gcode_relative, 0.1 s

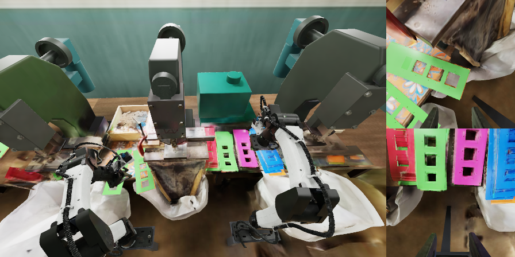R 297 -309 281, 24 0 -97, 0 -100 0, 35. L 233 294 203, 35 -48 -81, -81 -59 0, 36. Camera -88 8 873, 66 -4 -75, -5 -100 0

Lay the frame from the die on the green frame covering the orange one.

T1 G91 G1 X0.0 Y0.0 Z0.0 A0.0 B0.0 C0.0 S36.5
T2 G91 G1 X0.1 Y0.2 Z-0.6 A0.0 B0.0 C0.0 S36.2
